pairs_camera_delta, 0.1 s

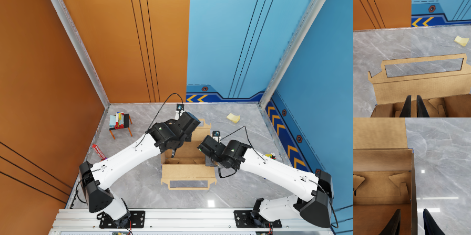R 172 189 763, 2 21 98, 100 0 -2, 33. L 20 49 735, 13 -15 98, 99 7 -12, 9. Camera 875, -1 -65 -76

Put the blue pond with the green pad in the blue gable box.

R: position x=+3 y=-11 z=-16 rotation rx=+2.2 ry=+0.2 rz=+0.3 grip=+1 | L: position x=-56 y=+9 z=-3 rotation rx=-0.8 ry=-11.1 rz=-9.0 grip=+9
